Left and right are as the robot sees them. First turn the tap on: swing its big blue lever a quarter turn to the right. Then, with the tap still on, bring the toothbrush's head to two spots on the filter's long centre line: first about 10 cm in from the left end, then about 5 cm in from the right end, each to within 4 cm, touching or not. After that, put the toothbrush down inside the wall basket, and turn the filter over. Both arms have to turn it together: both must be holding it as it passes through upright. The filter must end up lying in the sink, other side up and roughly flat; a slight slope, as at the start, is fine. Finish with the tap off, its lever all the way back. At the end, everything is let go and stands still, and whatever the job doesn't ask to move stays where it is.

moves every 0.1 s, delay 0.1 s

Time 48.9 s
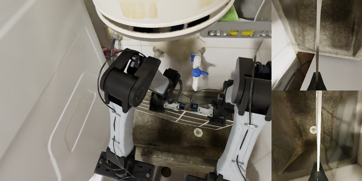C555 R557709350483596522527483595003 L495695364479593529475524406003

R505484513488494502498 L503492504485492500497
R505493510486495502498 L503499502483492500497
R504502505484494503498 L502507499481492501497
R503510502483493503498 L501513494480490502497
R504513502483493504498 L503515493481490502497
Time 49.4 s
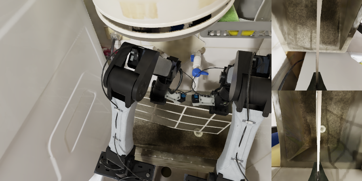C555 R557703352479598498519506598003 L495689364474596506483502401003

R505516502484493504498 L503517493482490502497
R504518502484493504498 L503519492481490502497
R503522501483493504498 L503522493482490503497
R504524501485494504498 L504523495483491503497
R503520501490496503498 L503520496488493502497
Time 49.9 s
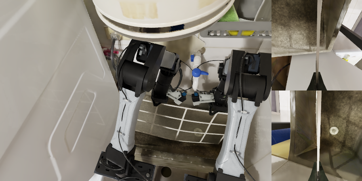C555 R558708352475593472508531595003 L496693361470593479494476403003

R503517503493498502498 L503517500491494502497
R502514501493498503498 L502514497491494501497
R501516500492498503498 L502516497491494502497
R500517498492498503498 L501517495490494502497
R500515497493499502498 L501515495492494501497
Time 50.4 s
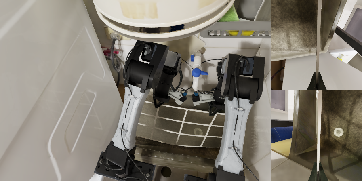C555 R559712353474589462503540592003 L497697361468590469498467406003

R500514498494499502498 L501515495492494501497
R500514497493499502498 L501514495492494501497
R500513497494499502498 L501513496493495501497
R499511495496500502498 L500512495494496501497
R499508495497500502498 L500509495495496501497
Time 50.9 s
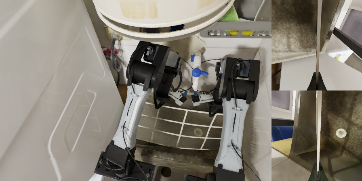C555 R559715354474586457501545590003 L497700361468588464501462407003

R499507495497500502498 L500508496496496501497
R499507495497500502498 L500508496496496500497
R499507495497500502498 L500508495496496500497
R499506496 L500508495497497500497
R500504497 L500505497498497500497
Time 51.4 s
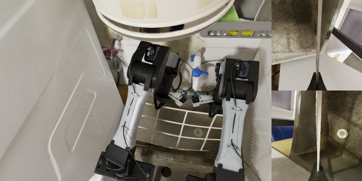C555 R559716353474586455500546589003 L497701360468586462502460408003

R500501500 L500502499
hold
hold
hold
hold
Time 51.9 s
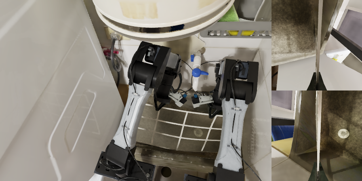C555 R560717353474585455499547588003 L497702360468586460503459409003

R498500499
R498502499 L500503500
R499505500 L501505500499499500497
R499511500498500502498 L502511500498498501497
R500516501497499502498 L503515501497498501497
R501519501497499502498 L504518500497498501497
R502519501497499502498 L504518500497497501497
R502514501498499502498 L504514500498498501497
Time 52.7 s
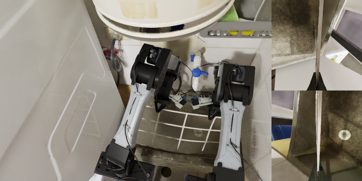C555 R560723353473583451497550587003 L497707360468584456505455411003

R502510501 L504510501
R502504501 L504505501500499500514
R502501501 L504501501500499500513
L503500500500501499510
R502499502 L501500498499506499500
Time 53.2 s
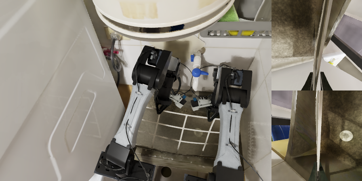C555 R560727353473582449498552585003 L498710360470583453514455412015

R502499502 L500501498498509499500
R502499502 L499501498498510499500
R502500501 L499501497499511498500
R501501501 L497501497499510498500
R501503500 L497502495500510496500
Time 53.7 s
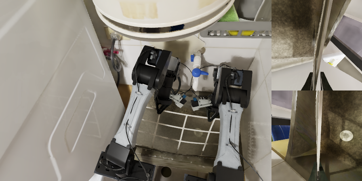C555 R560727353473582449498552585003 L498710360471583453513455412015

R500504500 L498502494502510495500
R500504500500499501522 L498498495503510495507
R500504500500499501522 L500493499505509495507
R500501500500499500521 L503488505509509495508
R500498500500499500507 L504486506510508495505
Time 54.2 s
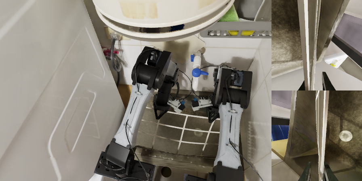C555 R560727353472582449497552585024 L496715356471584454507454411022

R501493502502500500517 L504487505510508497506
R502488504504500499514 L504488504510508498500
R503478505510502498513 L503489505510508498507
R506466509516504496507 L503489505510508498505
R508452512522506495500 L502492509510508498509
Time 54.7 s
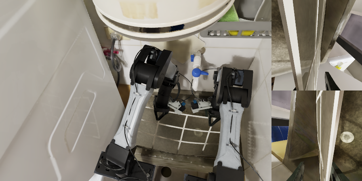C555 R559728351472583452498549587047 L497715356472589464502463407032

R508447511525508494500 L501495512510508499507
R504450499523508495491 L500501518509507499512
R502455488522509496491 L500505522508507499509
R501459481521509496487 L498511524507507499513
R500459479521509496491 L498517525506507500510
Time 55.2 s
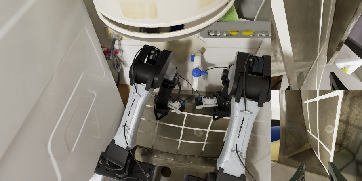C555 R562713352476596486509517598038 L497717360473593474498472404050

R500458480522509496487 L494523522503506501513
R500458481523508496490 L492525520502506501509
R500455483522508496488 L492526519502506501513
R499453484522508497492 L492525518502506501509
R498465491516506498500 L494517513501505501500
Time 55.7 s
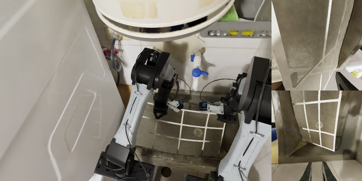C555 R563697344482597517519486597018 L496727369473594478496477403071

R498465493515506498493 L494517511501505501508
R498463492516506498493 L494518510501504500508
R498463491515506498500 L493518510501504500505
R499459494518507497500 L493519509500504501506
R498459493518507497500 L492520509500504501506
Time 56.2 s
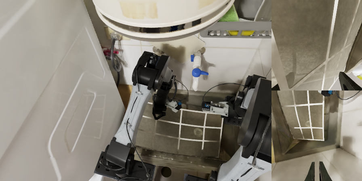C555 R563682341488591539524465591010 L495735372473594480495478403082

R498464491515506498500 L493519508500504501500
R497463502515505498490 L492519508501504501500
R495464508514503498490 L492521508501504501500
R494473507510503499500 L492517506500504501500
R492476516508500499500 L493515505500504501500
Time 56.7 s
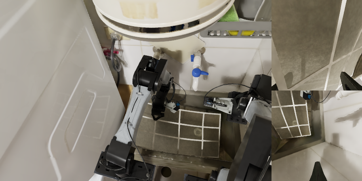C555 R564667342495582557527446580000 L493742376473594481495479402086

R490478527505497499500 L493514504500504501500
R490473537506496497500 L493516504501504501500
R493472542505496497500 L493515504501504501500
R493475540504497496500 L494513504501504501500
R494475540504497496500 L494512503501504501500
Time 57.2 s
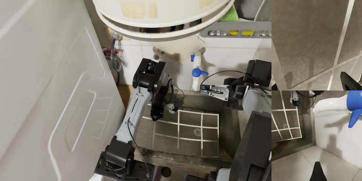C555 R561659353492579561521441578000 L492748378473595482494480402086

R496482528503499496500 L495509502501504501500
R494484529503499496500 L496507504501504501500
R490485532502499496500 L496506506502504501500
R487483538502498496500 L496507508503505501500
R482490537502499497500 L498504510504505501500
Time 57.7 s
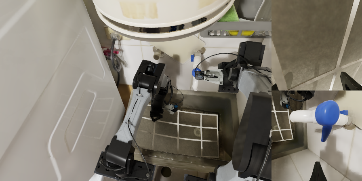C555 R558653367491577563515439578000 L491751379474595484494481402086

R478498536502501497500 L499502512504505501500
R479504529502502498500 L499500512504505501500
R484504523502503498500 L501493511504505501500
R488503518503504498500 L502486509503504501500
R492500514503503498500 L504473505504505500500
